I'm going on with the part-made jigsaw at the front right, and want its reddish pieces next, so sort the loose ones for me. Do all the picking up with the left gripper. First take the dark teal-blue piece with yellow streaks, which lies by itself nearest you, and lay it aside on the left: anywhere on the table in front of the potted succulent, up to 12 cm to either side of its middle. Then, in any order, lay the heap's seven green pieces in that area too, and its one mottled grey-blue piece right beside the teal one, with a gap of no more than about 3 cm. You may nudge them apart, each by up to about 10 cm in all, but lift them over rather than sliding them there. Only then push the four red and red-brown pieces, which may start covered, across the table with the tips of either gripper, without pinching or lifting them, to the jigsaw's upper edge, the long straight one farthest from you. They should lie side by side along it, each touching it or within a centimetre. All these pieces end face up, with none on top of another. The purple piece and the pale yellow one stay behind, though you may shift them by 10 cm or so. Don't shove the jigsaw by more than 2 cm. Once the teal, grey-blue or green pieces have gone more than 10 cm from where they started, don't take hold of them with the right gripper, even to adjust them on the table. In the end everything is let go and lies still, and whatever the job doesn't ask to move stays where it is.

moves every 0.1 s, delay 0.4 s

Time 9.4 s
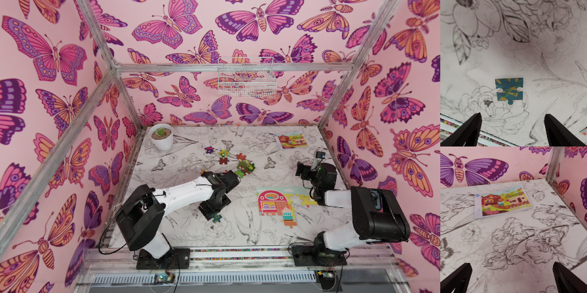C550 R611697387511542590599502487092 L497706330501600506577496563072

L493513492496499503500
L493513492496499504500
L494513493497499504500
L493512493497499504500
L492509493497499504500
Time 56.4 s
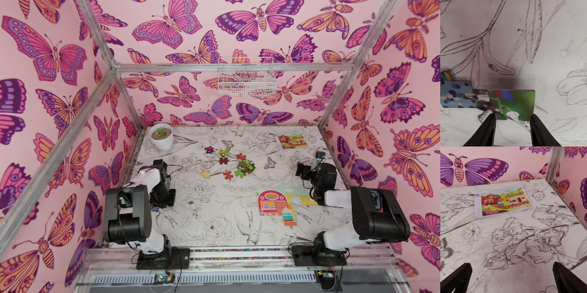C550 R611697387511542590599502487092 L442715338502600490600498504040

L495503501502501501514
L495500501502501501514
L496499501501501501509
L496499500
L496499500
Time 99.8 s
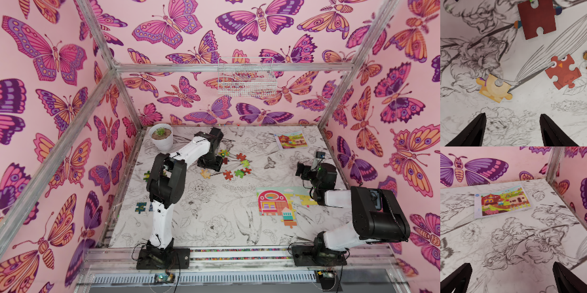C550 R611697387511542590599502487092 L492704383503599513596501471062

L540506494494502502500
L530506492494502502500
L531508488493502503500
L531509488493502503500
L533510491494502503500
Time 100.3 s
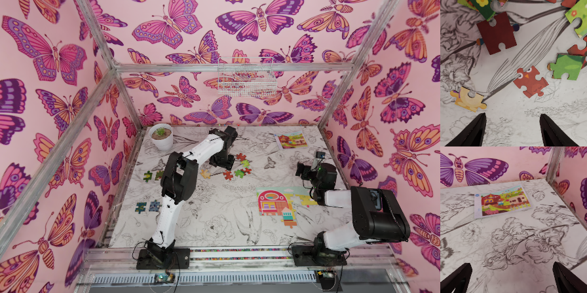C550 R611697387511542590599502487092 L507703385504599511594500466062

L527517488493502503500
L519521486493501504500
L512522488494500504500
L510520491495499503500
L508516493496499502500
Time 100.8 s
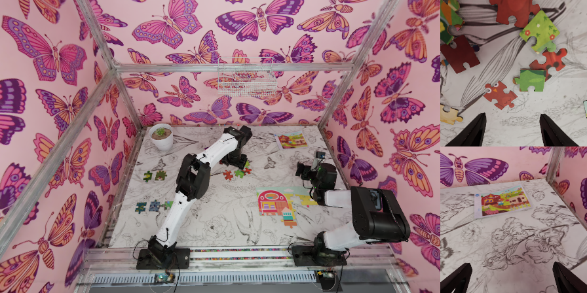C550 R611697387511542590599502487092 L521704385504600509592499460062

L506514493497499502500
L505514492497499502500
L505516492498499502500
L505518493497499502500
L505521493497499502500
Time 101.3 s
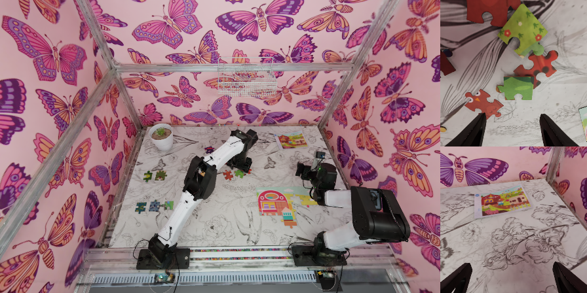C550 R611697387511542590599502487092 L526709384503600505591499459062

L504520493497499502500
L504517494
L504515493
L503514493
L503514492
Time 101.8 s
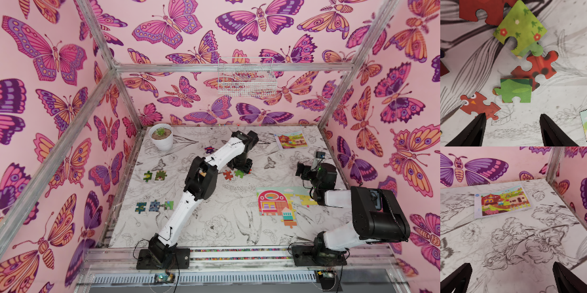C550 R611697387511542590599502487092 L526711383503600504591500459062

L503514492497500502500
L502514492497500502500
L502514492497500502500
L502514492497500502500
L502514492497500502500
L502513492498500502500
L502512494
L502509495
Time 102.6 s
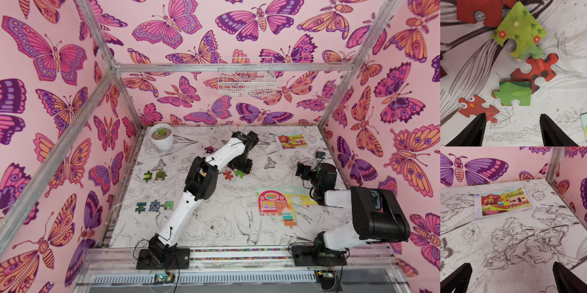C550 R611697387511542590599502487092 L527712384503600505591499459062

L502507497
L502507497
L502507496
L501507496
L501507496
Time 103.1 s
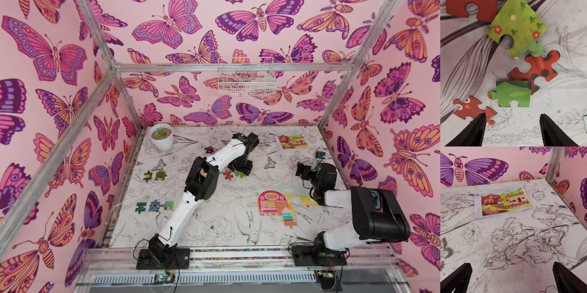C550 R611697387511542590599502487092 L527714383502600504591500458062

L501507496
L501507496
L501507496
L501507496
L501507496
L501512495
L501516494498498502500
L501519493497498502500
L501517495
L501514496
L501514497
L501514497
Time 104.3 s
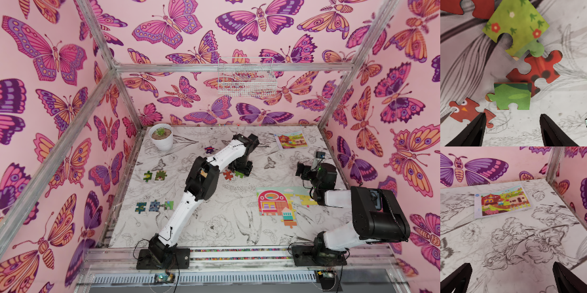C550 R611697387511542590599502487092 L527716382502600503591500458062

L501515497
L501513497
L501510497
L500510497
L500510496
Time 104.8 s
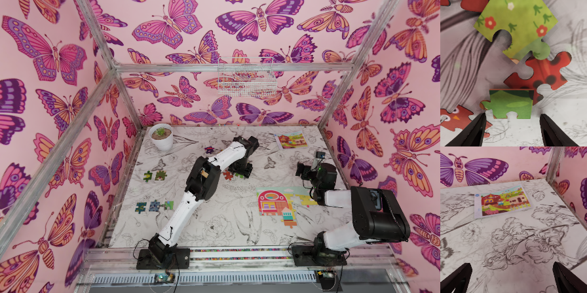C550 R611697387511542590599502487092 L527719382501600503591500459062

L500510496
L500510496
L500510496
L500510496
L500510496
L500510496
L500510496
L499509496
L499509497
L499509497
L499509497499500502495
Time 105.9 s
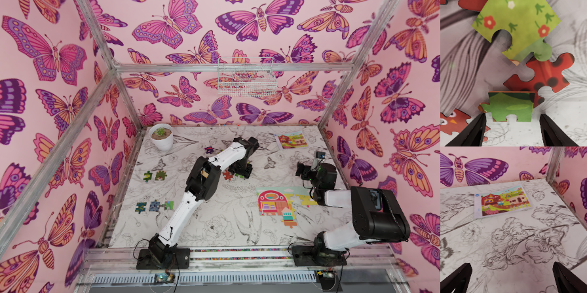C550 R611697387511542590599502487092 L527720382501600503591500459062

L499510497499500502495
L499510497499500502494
L499510496498500501494
L499510496498500501494
L498510496498500501494
L498510496498500502494
L498510496498500502494
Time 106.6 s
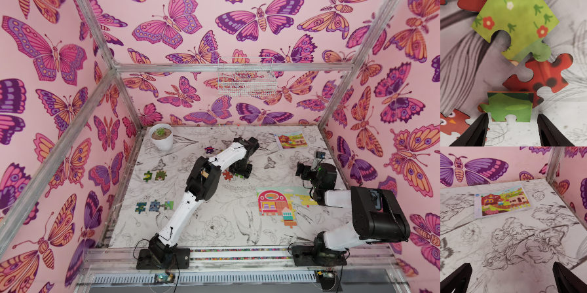C550 R611697387511542590599502487092 L527720382501600503591500460056

L498510496498500502494
L498510496498500502494
L498510496498500502494
L497510496498500502494
L498510496498500502494
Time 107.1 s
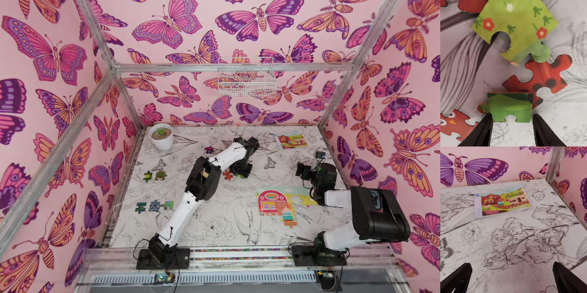C550 R611697387511542590599502487092 L528720382501600504592500460045

L498510496498500502494
L498510495497501502495
L501489499501501499507
L504469503505501495500
L493452501505499495500
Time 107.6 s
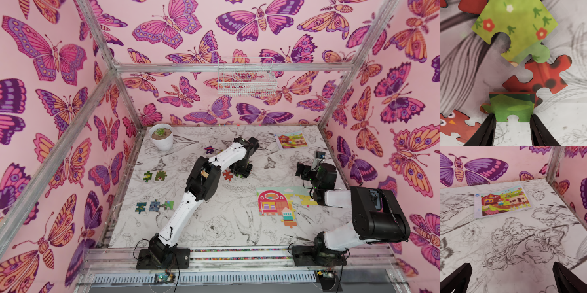C550 R611697387511542590599502487092 L528720382501600504592500460040

L481435499504498496500
L469436498504497496500
L459445497504496496500
L450462496502495498500
L463473501503497498500
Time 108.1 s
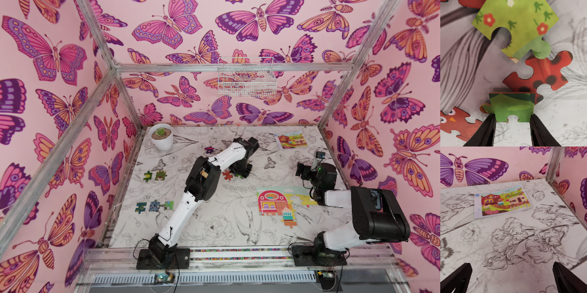C550 R611697387511542590599502487092 L527719381501600503592500460040

L468478503504498497500
L467478501505498497500
L460475499505497496500
L467472504506498496500
L468472505507498496500
